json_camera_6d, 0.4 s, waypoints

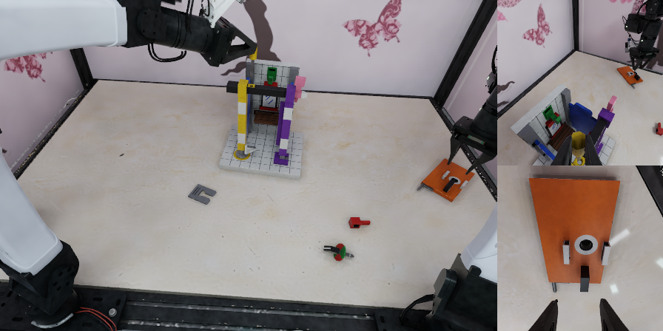R 469 -3 702, -14 77 63, 69 53 -50, 39. L 0 -224 596, 83 -1 55, 43 63 -64, 14. Camera 543, 3 -72 -69
{"right": {"position": [0.469, -0.003, 0.702], "rotation": [0.716, -0.363, 0.596, 0.685, 0.531, -0.499], "gripper": 0.039}, "left": {"position": [0.000, -0.224, 0.596], "rotation": [0.340, -0.775, -0.533, 0.434, 0.632, -0.642], "gripper": 0.014}}

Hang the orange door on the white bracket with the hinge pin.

{"right": {"position": [0.470, 0.005, 0.699], "rotation": [0.727, -0.319, 0.608, 0.671, 0.514, -0.534], "gripper": 0.038}, "left": {"position": [-0.001, -0.225, 0.596], "rotation": [0.331, -0.774, -0.539, 0.438, 0.632, -0.639], "gripper": 0.000}}
